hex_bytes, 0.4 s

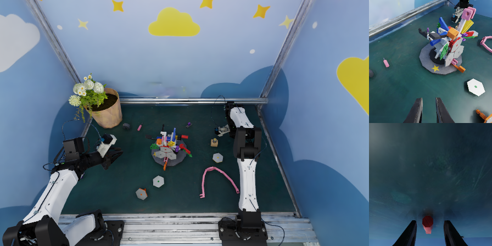R 318 869 614, 37 93 -1, 9 -2 100, 33. L -294 700 407, 65 47 59, 67 0 -74, 19. Camera 889, 0 77 63, 100 0 0

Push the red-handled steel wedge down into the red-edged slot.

7F87FA7FA800800800A61800800800800800800CE0
